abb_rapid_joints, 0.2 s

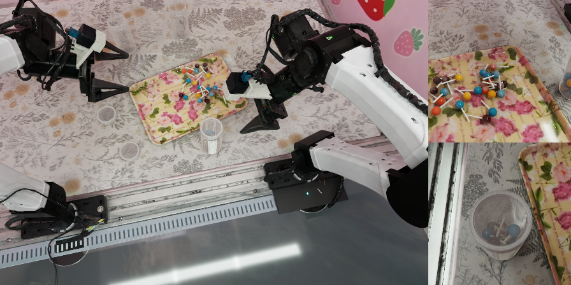R joints 16 53 44 -68 -43 -71, 119 -150 165, -3 71 -71, 100 4 -1, 85. L joints -10 95 61 -42 68 74, 275 97 171, -8 -93 -35, -100 8 1, 94. Camera -146 -33 710, 35 -8 -93, -20 -98 1
T_ROB_R: MoveAbsJ [16.2,53.3,44.2,-67.8,-43.4,-70.7], vmax, fine, tool0;
T_ROB_R: g_MoveTo 84.9;
T_ROB_L: MoveAbsJ [-10.4,94.5,60.7,-42.1,68.4,73.5], vmax, fine, tool0;
T_ROB_L: g_MoveTo 94.3;

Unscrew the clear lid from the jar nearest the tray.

T_ROB_R: MoveAbsJ [27.5,52.5,40.3,-50.8,-37.5,-51.5], vmax, fine, tool0;
T_ROB_R: g_MoveTo 75.4;
T_ROB_L: g_MoveTo 94.5;
